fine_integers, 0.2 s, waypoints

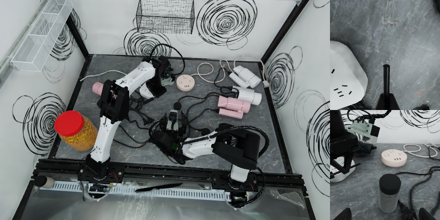R 260 -19 108, 98 -8 -18, -7 -100 3, 77. L 406 75 64, 3 -5 -100, -78 -62 1, 6. Camera -140 4 870, 49 3 -87, 6 -100 0
25962,-1928,10803,23588,-563,19697,7658,40627,7531,6365,27963,-13464,720,557

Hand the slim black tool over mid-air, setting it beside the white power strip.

26590,-2674,9835,22524,-1381,20558,7760,40168,7704,2824,27913,-14331,161,0
